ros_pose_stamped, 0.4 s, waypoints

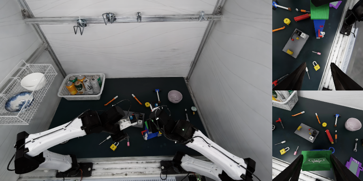R 197 -162 231, 67 21 -71, 30 -95 1, 67. L 143 -1 203, 15 -48 -86, -95 -30 0, 60. Camera -138 -58 879, 65 -1 -76, -2 -100 -1
right_pose: {position: {x: 0.1973, y: -0.1621, z: 0.2310}, orientation: {x: -0.913, y: -0.143, z: -0.378, w: 0.055}}
right_gripper: {position: 0.0669}
left_pose: {position: {x: 0.1432, y: -0.0008, z: 0.2028}, orientation: {x: 0.780, y: -0.569, z: 0.211, w: 0.154}}
left_gripper: {position: 0.0604}

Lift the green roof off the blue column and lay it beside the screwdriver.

right_pose: {position: {x: 0.1979, y: -0.1620, z: 0.2309}, orientation: {x: -0.911, y: -0.144, z: -0.382, w: 0.062}}
right_gripper: {position: 0.0505}
left_pose: {position: {x: 0.1432, y: -0.0009, z: 0.2030}, orientation: {x: 0.784, y: -0.564, z: 0.213, w: 0.149}}
